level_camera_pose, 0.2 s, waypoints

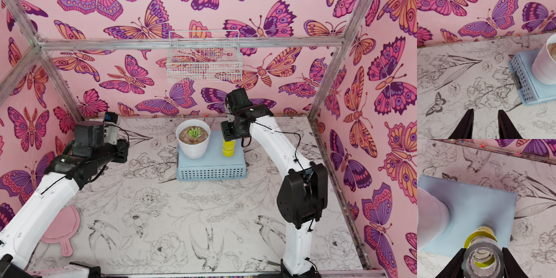R 82 691 595, -15 86 49, 96 1 26, 44. L -286 634 500, 13 61 79, 99 0 -16, 30. Camera 892, 0 77 63, 100 0 0
R521673399485586549596501526044 L429659375513561579599500484030

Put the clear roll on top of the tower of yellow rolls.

R520674399486586549596500528033 L429659375513561579599500484031
